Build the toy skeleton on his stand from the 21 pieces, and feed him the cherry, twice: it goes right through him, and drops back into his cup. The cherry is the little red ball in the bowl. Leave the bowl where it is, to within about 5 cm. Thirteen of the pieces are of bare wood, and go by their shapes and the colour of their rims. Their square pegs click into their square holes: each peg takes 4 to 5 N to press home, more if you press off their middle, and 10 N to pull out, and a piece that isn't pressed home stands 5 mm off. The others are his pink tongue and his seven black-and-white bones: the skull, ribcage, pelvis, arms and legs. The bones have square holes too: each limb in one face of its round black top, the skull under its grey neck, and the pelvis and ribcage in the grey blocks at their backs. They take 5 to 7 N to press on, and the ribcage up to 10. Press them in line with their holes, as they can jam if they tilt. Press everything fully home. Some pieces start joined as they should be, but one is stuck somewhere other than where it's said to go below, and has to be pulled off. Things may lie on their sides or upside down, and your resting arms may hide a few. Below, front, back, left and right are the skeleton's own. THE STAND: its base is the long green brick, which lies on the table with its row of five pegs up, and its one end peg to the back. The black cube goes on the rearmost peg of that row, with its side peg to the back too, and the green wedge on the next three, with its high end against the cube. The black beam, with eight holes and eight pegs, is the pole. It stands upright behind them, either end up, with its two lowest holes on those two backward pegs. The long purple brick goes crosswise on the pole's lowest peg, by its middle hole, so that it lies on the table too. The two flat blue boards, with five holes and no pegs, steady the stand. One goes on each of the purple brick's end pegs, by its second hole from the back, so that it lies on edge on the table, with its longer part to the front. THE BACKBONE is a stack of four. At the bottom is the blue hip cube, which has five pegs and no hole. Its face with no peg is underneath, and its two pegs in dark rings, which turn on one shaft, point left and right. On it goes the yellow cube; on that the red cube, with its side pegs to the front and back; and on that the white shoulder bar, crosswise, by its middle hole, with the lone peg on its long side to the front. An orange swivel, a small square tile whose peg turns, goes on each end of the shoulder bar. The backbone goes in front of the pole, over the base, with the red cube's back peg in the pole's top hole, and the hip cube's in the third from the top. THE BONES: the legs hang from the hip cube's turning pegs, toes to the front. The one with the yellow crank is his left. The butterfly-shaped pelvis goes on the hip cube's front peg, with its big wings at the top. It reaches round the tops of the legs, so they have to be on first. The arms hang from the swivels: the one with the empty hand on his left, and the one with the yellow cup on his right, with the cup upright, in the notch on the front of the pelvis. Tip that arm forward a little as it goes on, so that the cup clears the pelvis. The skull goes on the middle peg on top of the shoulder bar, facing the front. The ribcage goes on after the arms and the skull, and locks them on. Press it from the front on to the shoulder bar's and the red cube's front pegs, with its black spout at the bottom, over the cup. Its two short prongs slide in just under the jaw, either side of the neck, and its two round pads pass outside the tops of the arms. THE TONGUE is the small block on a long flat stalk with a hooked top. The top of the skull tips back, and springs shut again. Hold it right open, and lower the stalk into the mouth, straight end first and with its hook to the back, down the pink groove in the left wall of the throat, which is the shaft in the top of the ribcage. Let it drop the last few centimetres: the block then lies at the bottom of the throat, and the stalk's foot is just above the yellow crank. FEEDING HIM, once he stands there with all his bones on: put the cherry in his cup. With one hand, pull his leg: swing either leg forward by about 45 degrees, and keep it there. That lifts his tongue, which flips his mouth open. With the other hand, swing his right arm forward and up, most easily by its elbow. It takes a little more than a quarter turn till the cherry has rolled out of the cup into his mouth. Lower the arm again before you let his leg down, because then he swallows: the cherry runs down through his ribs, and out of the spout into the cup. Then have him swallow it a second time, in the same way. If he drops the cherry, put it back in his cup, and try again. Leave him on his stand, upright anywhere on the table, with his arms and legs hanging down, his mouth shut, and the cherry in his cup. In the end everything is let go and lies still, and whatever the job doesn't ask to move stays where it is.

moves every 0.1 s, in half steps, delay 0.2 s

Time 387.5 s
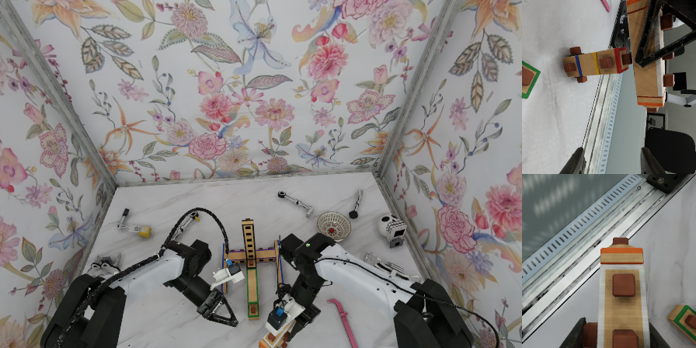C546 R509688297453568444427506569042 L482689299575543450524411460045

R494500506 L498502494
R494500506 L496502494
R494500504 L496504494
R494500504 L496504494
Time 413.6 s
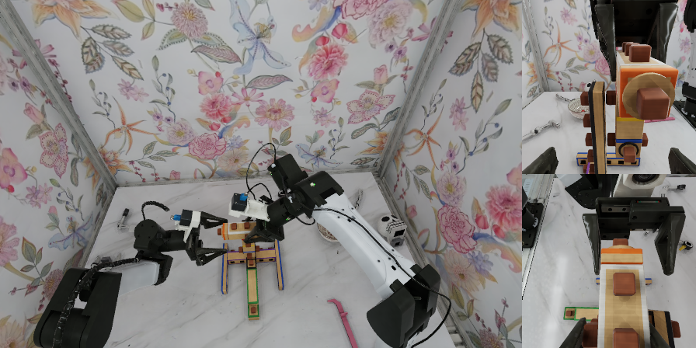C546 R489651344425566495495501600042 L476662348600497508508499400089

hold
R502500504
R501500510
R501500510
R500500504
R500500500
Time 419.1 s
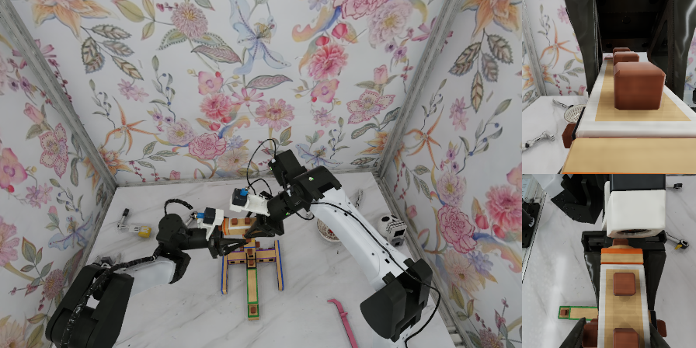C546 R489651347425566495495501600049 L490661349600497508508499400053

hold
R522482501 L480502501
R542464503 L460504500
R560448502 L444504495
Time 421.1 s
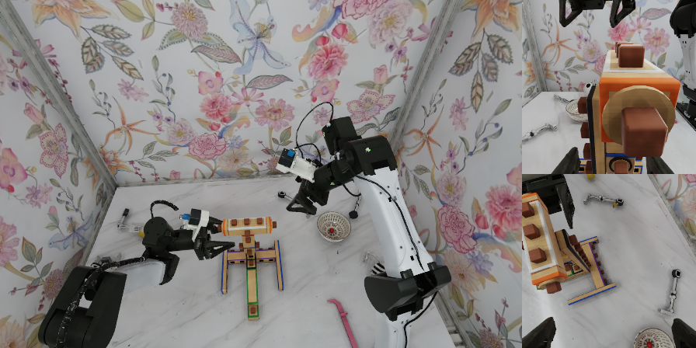C546 R523637365440575526536497593092 L481662348600497508508498400054

R567564548484538475500
R564554540485536477500
R570552536487538477500
R574552537488538475500
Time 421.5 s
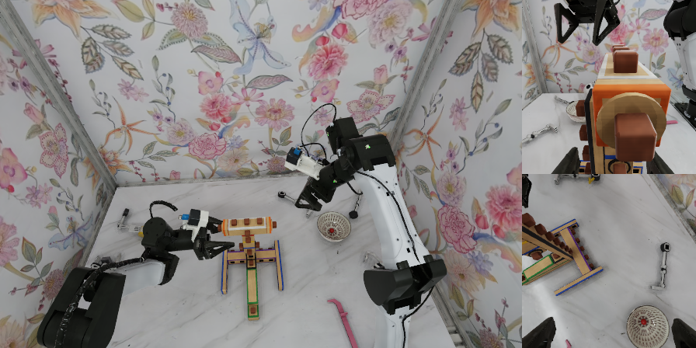C546 R531645371452582530549497587092 L481662348600497508508499400054

R568552534487534477500
R574562537486536475500
R578562535486538473500
R572552529489536477500
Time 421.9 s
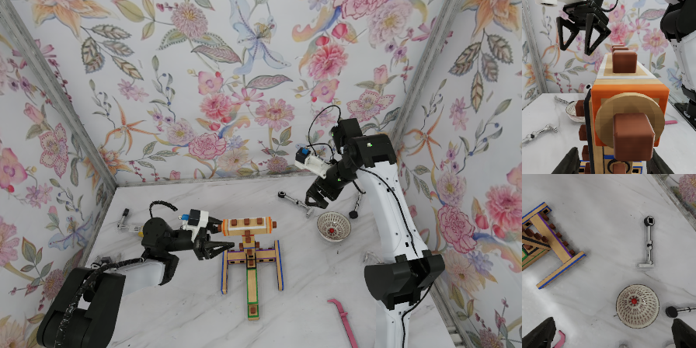C546 R540650376465588533561495579092 L481662348600497508508499400054

R576554527490536475500
R580560527488536473500
R575558525488534475500
R581564523486536473500
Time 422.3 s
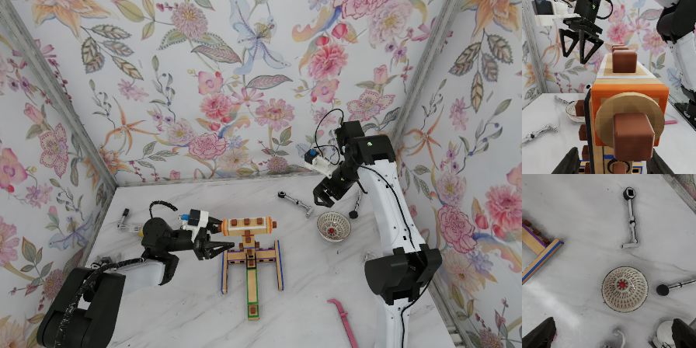C546 R551656380481592534572490569092 L481662348600497508508499400054

R587564521486536471500
R581558517488534471500
R585562513486534471500
R589562512486536469500
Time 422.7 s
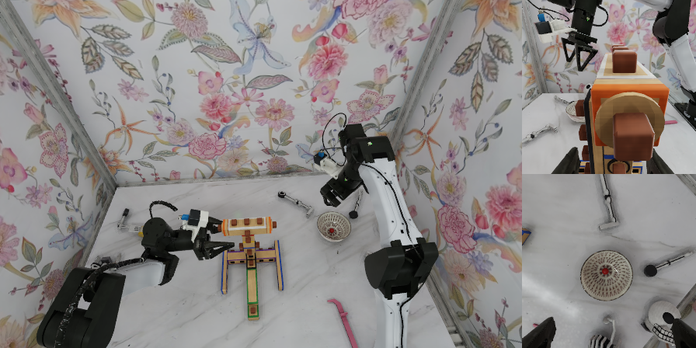C546 R560662383494595532578485561092 L481662348600497508508499400054

R584560509488534471500
R588562505486534469500
R590564502486534467500
R584558501488532469500
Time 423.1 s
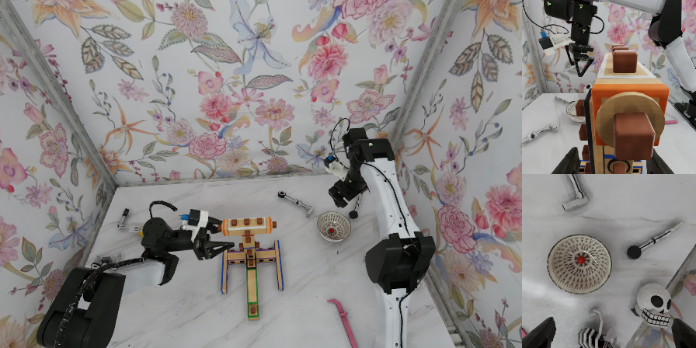C546 R572669385511596527584477550092 L481662348600497508508499400054

R590562498486532467500
R592562496486532467500
R589560493486530467500
R591566488484530467500
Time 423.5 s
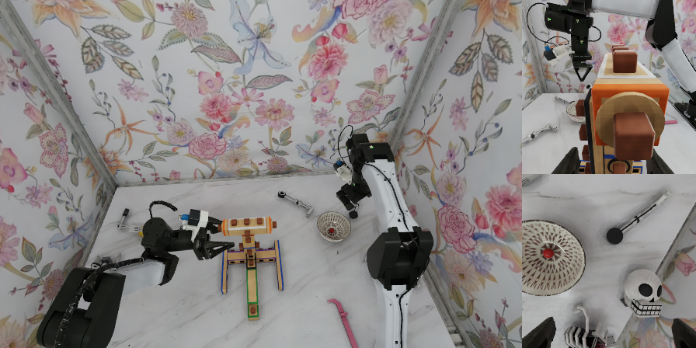C546 R583676386525594521586468540092 L481662348600497508508499400054

R589566486484528467500
R583562483486526467500
R569550484488522471500
R557544486490518475500
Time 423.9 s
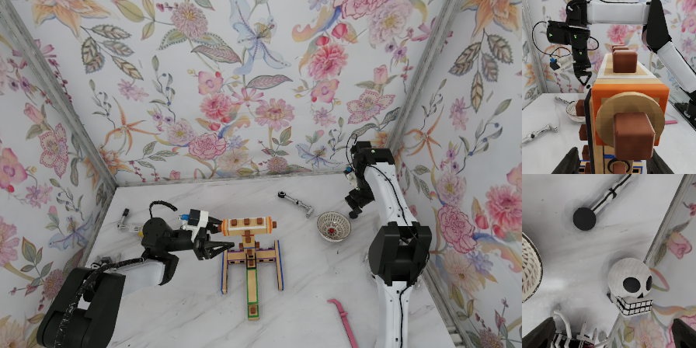C546 R593683386537592513585461534092 L481662348600497508508499400054

R549540485491516477500
R545542483489514481500
R543540481489514483500
R539536482491512483500
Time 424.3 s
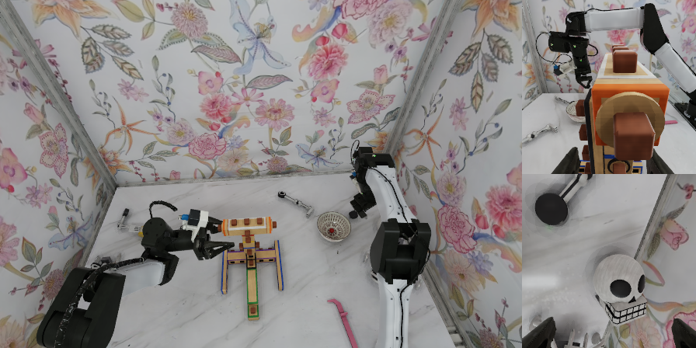C546 R598687385544589510584456531092 L481662348600497508508499400054

R533532480491512485500
R527530482491510485500
R527528484491510487500
R527534480489510487500
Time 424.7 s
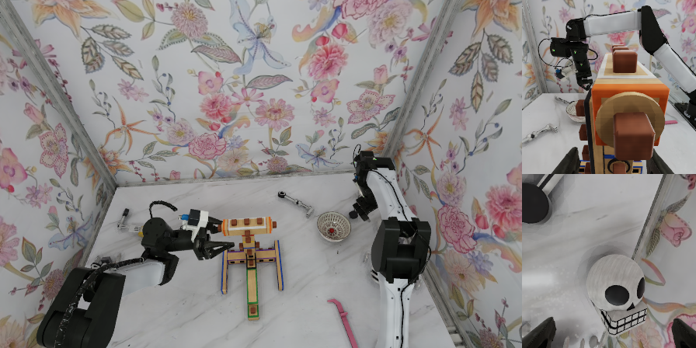C546 R601690386547588508583453529092 L481662348600497508508499400054

R525536478489510489500
R523530477489508489500
R521524479491508489500
R519520481491508489500
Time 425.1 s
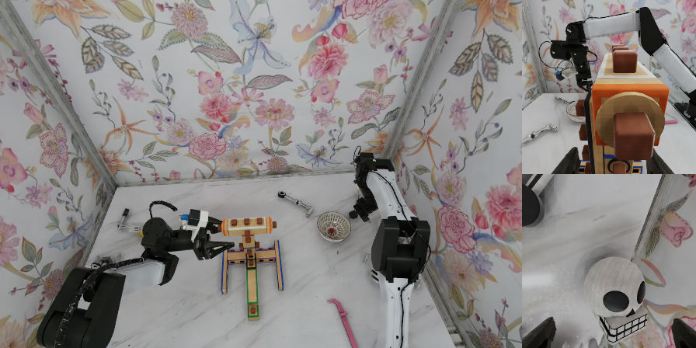C546 R602692385548588507583453528092 L481662348600497508508499400054

R517520479491508491500
R517518479491508491500
R517518479491508491500
R517518479491508491500
R517518479491506491500
R517518479491506491500
R515516481491506491500
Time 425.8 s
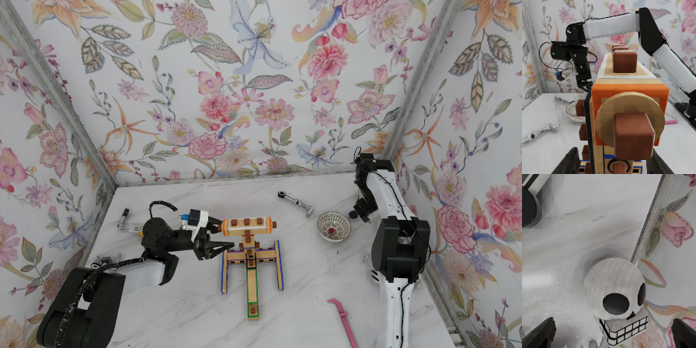C546 R603693385548587506583452528092 L481662348600497508508499400054

R513512485493506492500
R511510485494506494500
R511510487494504494500
R511508487494504494500
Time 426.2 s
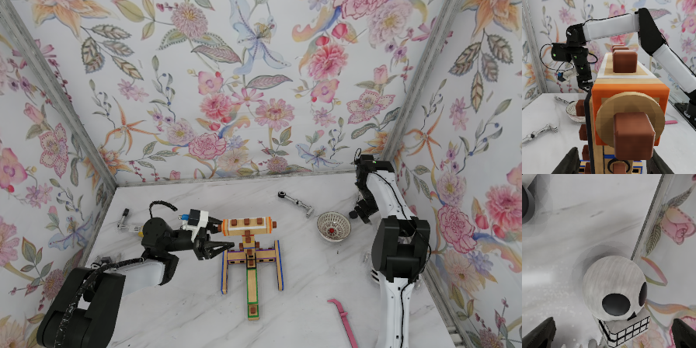C546 R603694385549587505583452528092 L481662348600497508508499400054

R511508485494504494500
R511508485492504494500
R511508485492504494500
R511506485494504494500
R511506487494504494500
R511506485494504494500
R509506485494504494500
R511506485494504494500
R511506485494504494500
R511506487494504494500
R509506487494504494500
R513508485494504494500
R517512483492504494500
R517512483492504494500
R515510485492504494500
R513510485494504494500
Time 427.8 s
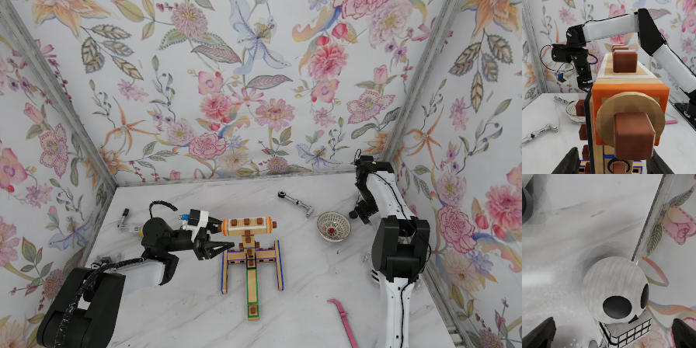C546 R604694384549587505583452527092 L481662348600497508508499400054

R511510487494502494500
R509510487492502494500
R509504487494502494500
R509504487494502494500
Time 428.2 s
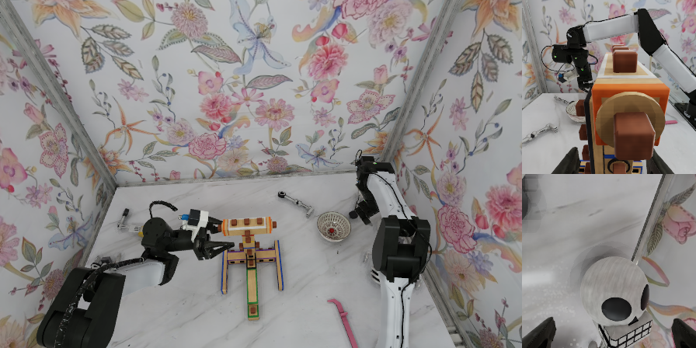C546 R604695384549587504583452527092 L481662348600497508508499400054

R509504487494502494500
R509504487494502494500
R509504487494502494500
R509504487494502494500
R509502489494502496500
R506498492
R504498494
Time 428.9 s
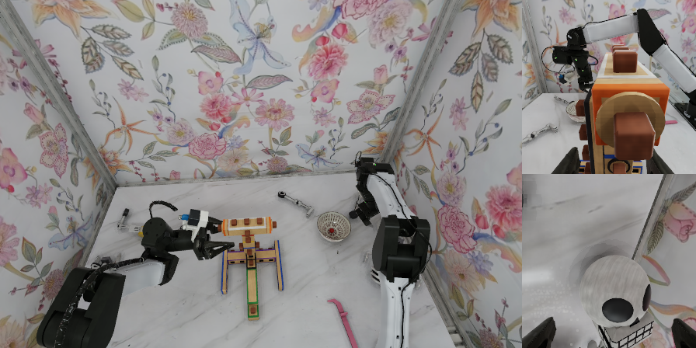C546 R605696384551586503582451528092 L481662348600497508508499400054

R504498496
R502498496
R502498496
R502500496
R502498496
R502500496
R502500496
R502500496
R502500496
R502500496
R514518495
R524534494
R525534492
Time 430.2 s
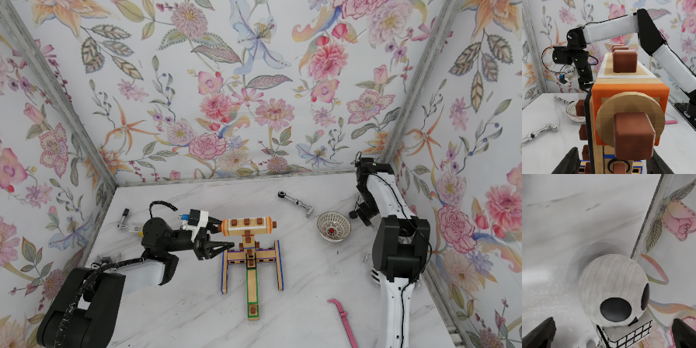C546 R605696383551586503582450528092 L481662348600497508508499400054

R524526499
R520518507
R515518509
R514516507
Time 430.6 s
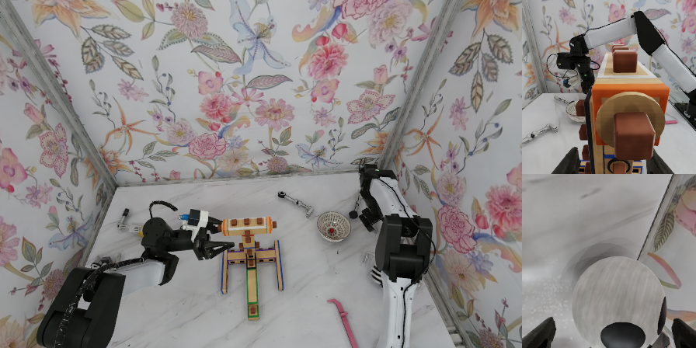C546 R609703381551586500583451527092 L481662348600497508508499400054

R512510505
R512510505
R510512503
R512514503
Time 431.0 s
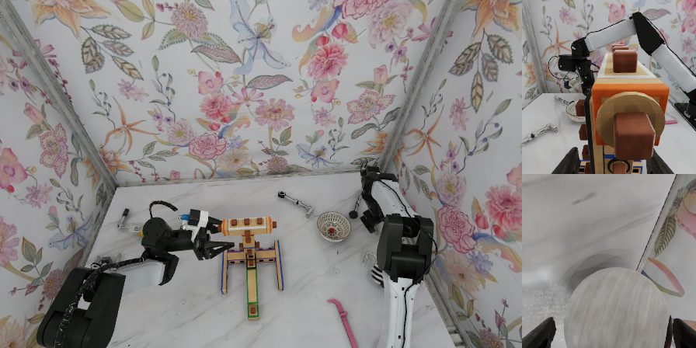C546 R611705382551586501583450527092 L481662348600497508508499400054

R512518501
R508512500
R504508500
R502506500
